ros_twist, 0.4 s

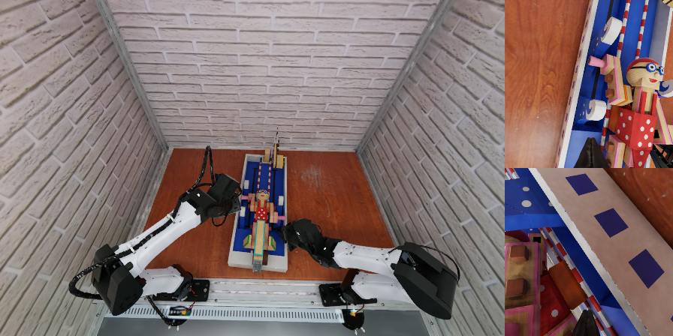R 218 -58 75, 56 59 -58, -58 -22 -79, 0. L 263 128 187, 47 -22 -85, 13 -94 32, 0. Camera -118 50 890, 63 1 -78, 2 -100 1

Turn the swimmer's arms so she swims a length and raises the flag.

right_twist: {linear: {x: 0.032, y: -0.001, z: 0.092}, angular: {x: -0.07, y: 0.12, z: 0.12}}
right_gripper: {position: 0.000}
left_twist: {linear: {x: 0.000, y: 0.000, z: 0.000}, angular: {x: 0.00, y: 0.00, z: 0.00}}
left_gripper: {position: 0.000}
